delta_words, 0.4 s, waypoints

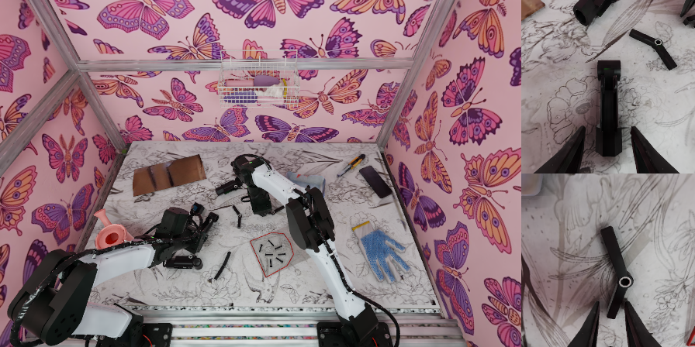R 3 869 517, 13 99 2, 20 -1 -98, 27. L -215 851 417, 28 78 56, 89 0 -45, 53. Camera 884, 0 78 62, 100 1 0

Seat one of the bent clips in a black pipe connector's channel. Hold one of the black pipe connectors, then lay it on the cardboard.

R right 2 up 1 near 2 tipaway 0 close 2 L left 2 down 10 near 4 tipnear 2 tipleft 1 close 1
